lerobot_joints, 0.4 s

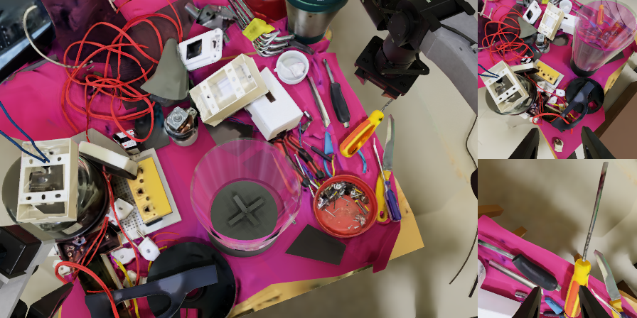R joints 12 142 137 -82 4 60, 483 -294 86, 7 -4 -100, -75 -67 -2, 40. L joints -27 66 94 -79 11 15, 215 248 350, 47 -44 -77, -71 -71 -2, 44. Camera 142 48 863, 31 -7 -95, -21 -98 0
{"right_j1.pos": 12.3, "right_j2.pos": 141.6, "right_j3.pos": 137.3, "right_j4.pos": -81.6, "right_j5.pos": 3.9, "right_j6.pos": 60.2, "right_grip.pos": 43, "left_j1.pos": -27.0, "left_j2.pos": 66.1, "left_j3.pos": 94.3, "left_j4.pos": -78.6, "left_j5.pos": 11.2, "left_j6.pos": 14.8, "left_grip.pos": 48}

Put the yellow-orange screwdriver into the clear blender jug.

{"right_j1.pos": 10.4, "right_j2.pos": 143.7, "right_j3.pos": 138.4, "right_j4.pos": -89.0, "right_j5.pos": 1.8, "right_j6.pos": 66.2, "right_grip.pos": 43, "left_j1.pos": -27.3, "left_j2.pos": 66.7, "left_j3.pos": 94.5, "left_j4.pos": -84.1, "left_j5.pos": 11.1, "left_j6.pos": 14.6, "left_grip.pos": 49}
